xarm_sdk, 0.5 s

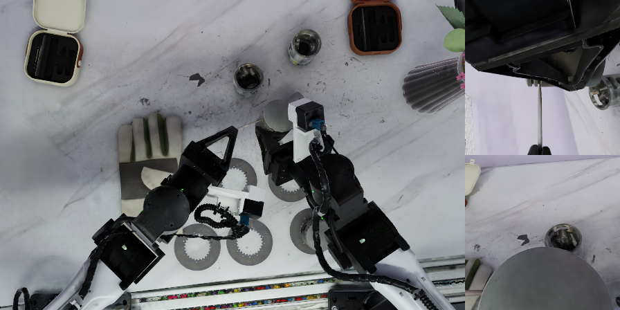R 355 -78 166, 73 44 -52, 36 -90 -26, 57. L 338 3 210, 75 -59 -29, -24 16 -96, 2. Camera 274 12 865, 5 -2 -100, -1 -100 2
right.set_servo_cartesian([355.4, -78.1, 166.0, -153.5, -54.5, -0.2])
right.set_gripper_position(514)
left.set_servo_cartesian([337.6, 2.8, 209.8, -106.9, -1.3, -128.0])
left.set_gripper_position(17)

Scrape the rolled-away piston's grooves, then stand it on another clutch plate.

right.set_servo_cartesian([353.7, -76.2, 162.9, -153.7, -54.3, 0.2])
right.set_gripper_position(157)
left.set_servo_cartesian([336.2, 1.3, 207.9, -107.2, -1.3, -128.6])
left.set_gripper_position(0)
